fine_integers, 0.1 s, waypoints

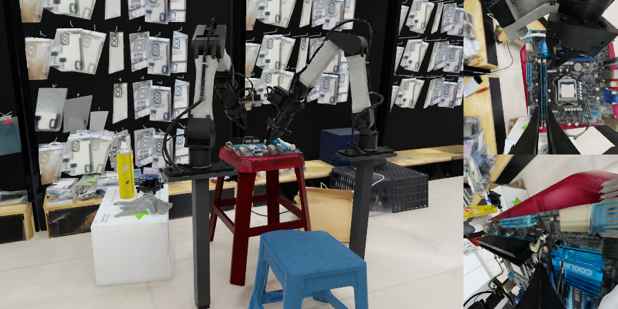R 270 -54 465, 17 49 -85, -29 -80 -52, 0. L 317 32 531, -6 -48 -88, -99 14 -1, 10. Camera -1019 617 784, 90 -36 -25, -37 -93 1
26957,-5360,46493,-25589,4409,-1188,0,31686,3151,53134,17868,-20603,4664,1048

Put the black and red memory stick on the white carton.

25724,-7034,44339,-26248,4741,-841,0,32289,2054,51409,18057,-20317,4666,1038
